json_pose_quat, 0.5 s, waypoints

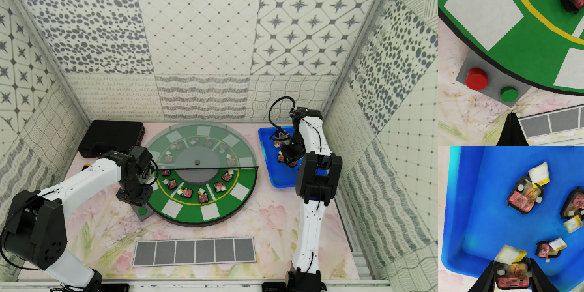R 464 -371 73, -2 0 -100, 48 -88 -1, 36. L 270 203 86, -1 0 -100, -26 -96 0, 0. Camera -110 -61 874, 63 -1 -77, -1 -100 1
{"right": {"position": [0.464, -0.371, 0.073], "rotation": [0.002, -0.969, -0.248, 0.010], "gripper": 0.036}, "left": {"position": [0.270, 0.203, 0.086], "rotation": [0.002, 0.991, -0.133, -0.005], "gripper": 0.000}}

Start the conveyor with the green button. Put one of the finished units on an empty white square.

{"right": {"position": [0.462, -0.370, 0.079], "rotation": [0.005, -0.969, -0.247, 0.010], "gripper": 0.020}, "left": {"position": [0.271, 0.204, 0.086], "rotation": [-0.001, 0.991, -0.135, -0.004]}}
